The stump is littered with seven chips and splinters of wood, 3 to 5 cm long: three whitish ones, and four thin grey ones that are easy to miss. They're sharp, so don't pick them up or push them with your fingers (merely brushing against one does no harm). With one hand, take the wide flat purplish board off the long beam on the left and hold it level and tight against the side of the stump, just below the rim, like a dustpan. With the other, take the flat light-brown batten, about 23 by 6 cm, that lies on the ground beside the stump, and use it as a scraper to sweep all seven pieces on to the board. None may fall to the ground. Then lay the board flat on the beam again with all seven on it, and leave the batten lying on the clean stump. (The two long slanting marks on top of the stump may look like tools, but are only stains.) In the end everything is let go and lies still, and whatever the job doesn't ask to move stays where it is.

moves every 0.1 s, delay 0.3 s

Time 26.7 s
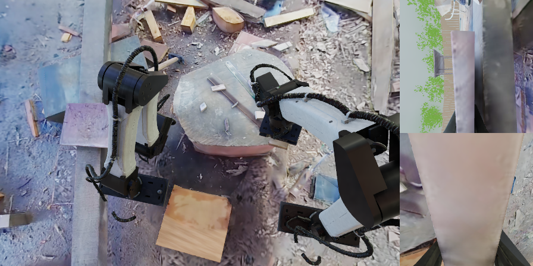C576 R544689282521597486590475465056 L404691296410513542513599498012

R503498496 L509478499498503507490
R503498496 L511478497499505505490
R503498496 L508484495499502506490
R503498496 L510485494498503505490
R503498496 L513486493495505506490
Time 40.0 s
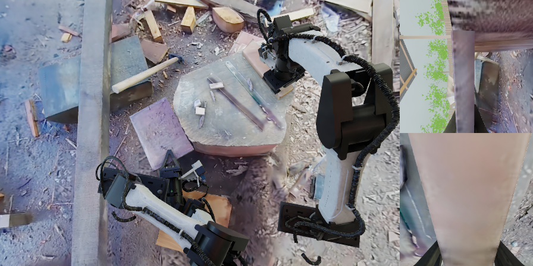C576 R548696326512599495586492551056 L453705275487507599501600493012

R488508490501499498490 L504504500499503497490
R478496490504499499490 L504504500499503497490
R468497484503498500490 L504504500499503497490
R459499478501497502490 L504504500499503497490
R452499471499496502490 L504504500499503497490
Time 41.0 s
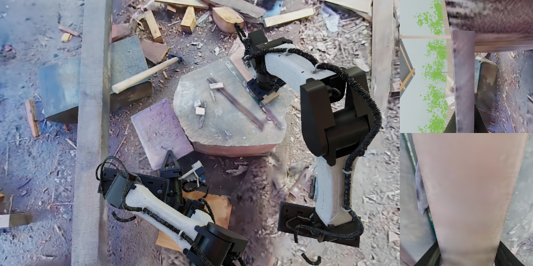C576 R534698322516599502583486554056 L453706275488508599503600492012

R510500507
R514499505
R510500502
R507500501
R507500501
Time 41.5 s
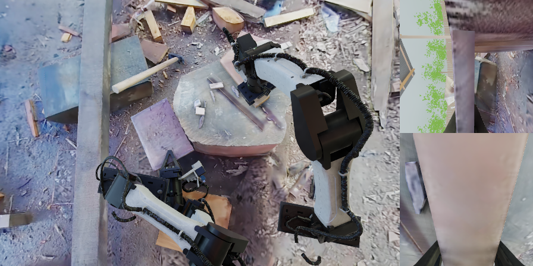C576 R529698320513599502583488554056 L453706275488509599503600492012

R516496503499497499490
R534490507497493499490
R542487508497491499490
R534487505498493499490
R519487501498494499490
R506487497499494499490
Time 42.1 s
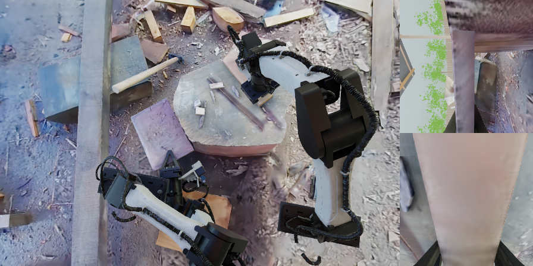C576 R533698321513599502582488556056 L453706275488509599503600492012

R500487496499495499490
R500487496499496499490
R501487496499496499490
R501487496499496499490
R501487496499497498490
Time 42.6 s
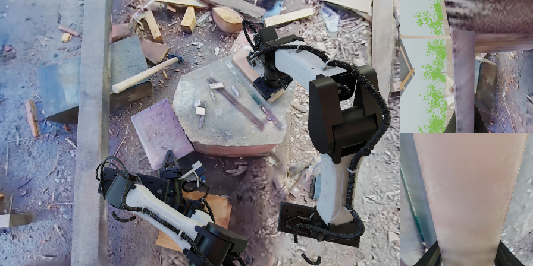C576 R540698323513599501581489558056 L453706275488509599503600492012

R501487496499497498490
R501487496499497499490
R500488496500497499490
R500488497500497499490
R500488496500497499490
R500488497500497499490
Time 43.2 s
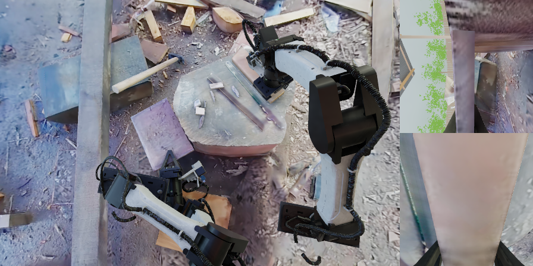C576 R540698323513599500580489558056 L453706275488509599503600492012

R500488497500497499490
R500488497500497499490
R500488497500497499490
R500488497500497499490
R500488496500497499490
R500488496
R500490498
R502492499
R502493499
R502493500
R502493500
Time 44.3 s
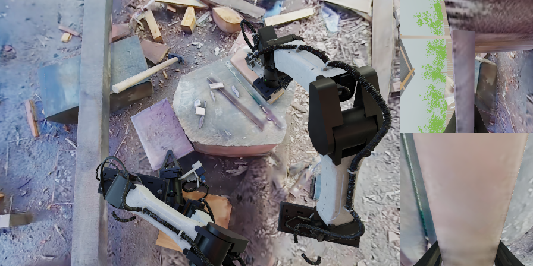C576 R540697323513599500579490561056 L453706275488509599503600492012

R502493500
R502493500
R502493500
R502493500
R502494500
R502494500
R502495500
R502495500
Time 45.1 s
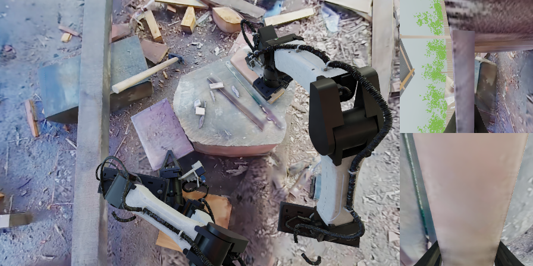C576 R540697322513599500579490561056 L453706275488509599503600492012

R502495500
R502495500
R502495500
R502495500
R502497499
R502498499
R502498499
R502498499
R502498499
R502498499
R502498499
R502500499
R502501498
R502502498
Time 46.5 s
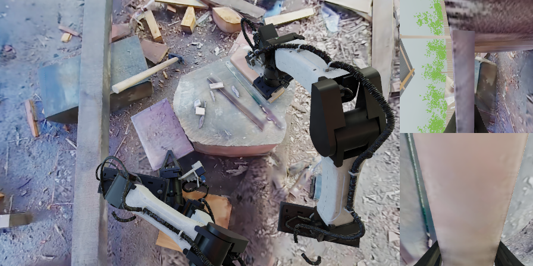C576 R540695323513599501579489561056 L453706275488509599503600492012

R502502498
R499521493497501498490
R497540488495502497490
R490543485495501500490
R484544485495501502490
R473526485499500503490
R464511482501499504490
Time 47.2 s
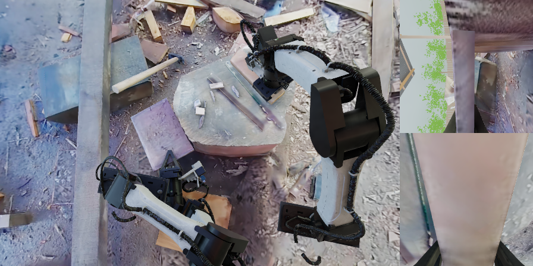C576 R540697321514599500578489561056 L453706275488509599503600492012

R453512469499498504490
R444513461498499505490
R449512453495502503490
R457512447493506500490
R460512447493508500490
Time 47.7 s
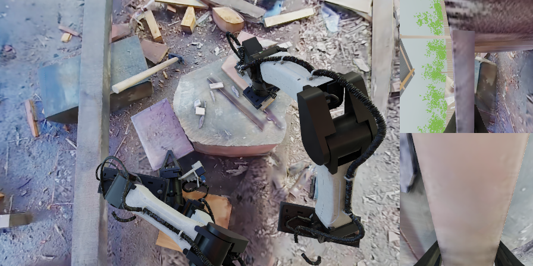C576 R528698314516599504575486565056 L453706275488509599503600492012

R461512447493509499490
R461518448492509498490
R460525448491509497490
R460524448491510496490
R461524449492511495490
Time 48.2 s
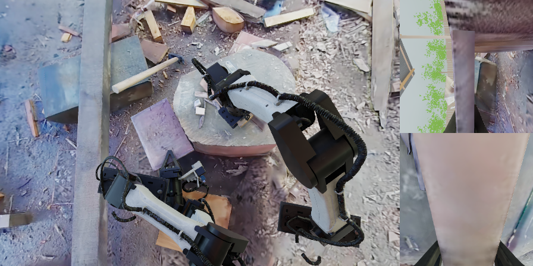C576 R512698301517599505575484564056 L453706275488509599503600492012

R452523445492513495490
R443523440492513495490
R435521438492512495490
R433519438492511494490
R458498460493510497490
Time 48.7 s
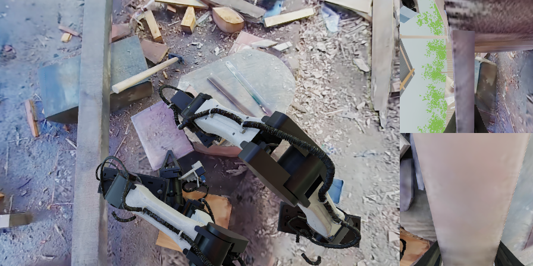C576 R493697286518598504579483559056 L453706275488509599503600492012

R486476484495508499490
R521473500494509497490
R537475511495509495490
R542483526498510501490
R546494536500509504490
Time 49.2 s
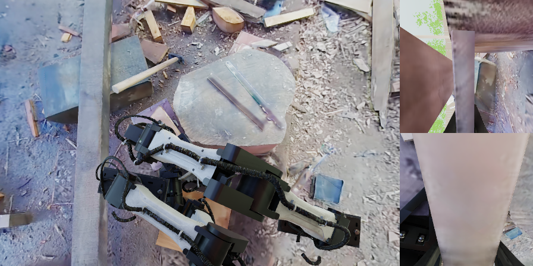C576 R470695269517599500580486558056 L453706275488509599504600491012

R554503545500509506490
R555506553501508509490
R549504552502506509490
R542502547502504510490
R526501536503501509490
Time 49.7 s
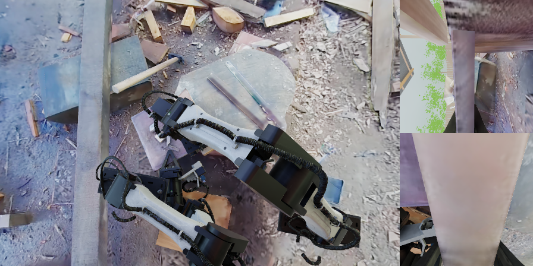C576 R489689280517599496588487546056 L453706275488509599504600491012

R517503526502500507490
R507500515501498504490
R503497509500498502490
R500498505
R500498505
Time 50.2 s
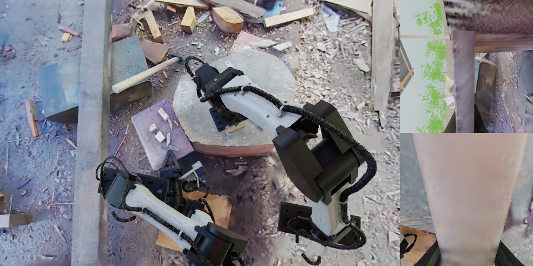C576 R507688295511599497592491538056 L453706275488509599504600491012

R500498505
R500498505
R500498505
R499498505
R498498504
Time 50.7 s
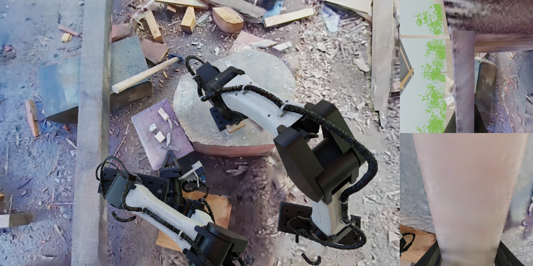C576 R507688295511599497591492541056 L453706275488509599504600491012

R497498503
R497498503
R497498503
R497499503
R499500501
R499501500
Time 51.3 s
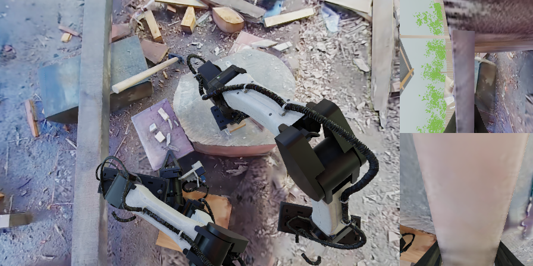C576 R507688296510599497591492540056 L453706275488509599504600491012

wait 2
R506507503500502502490 L482494502503496505490
R511512506500503505490 L465488504505491510490
R523518510500505506490 L464489502504490508490
R532522513500506506490 L466490501503487504490
R534531510498505504490 L472492500502487501490
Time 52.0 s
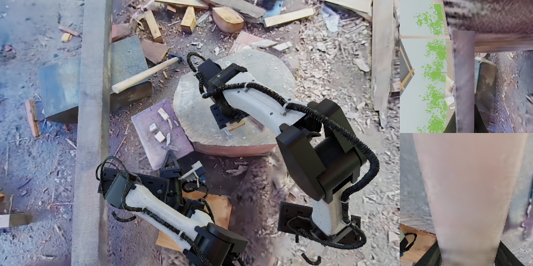C576 R507687297508600497592494540056 L453706275489508599502600492012

R532538507496504503490 L477495500501488500490
R520537503497502503490 L488499498499491498490
R510536498497500502490 L497503496497493494490
R503536494496499501490 L497503497497493495490
R500536491496498500490 L496503496497492495490
